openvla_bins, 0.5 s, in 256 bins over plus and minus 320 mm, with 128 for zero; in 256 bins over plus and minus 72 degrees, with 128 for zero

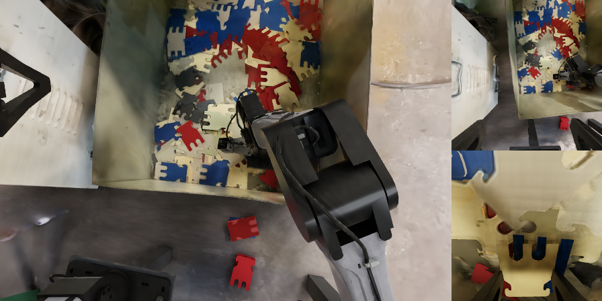R 101 13 737, 10 22 97, 14 -97 21, 53. L -222 -69 246, 17 -28 95, 98 14 -13, 92. Camera 803, -8 -17 -98

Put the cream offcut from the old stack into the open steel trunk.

128 128 128 128 128 128 132 128 128 128 128 128 128 255
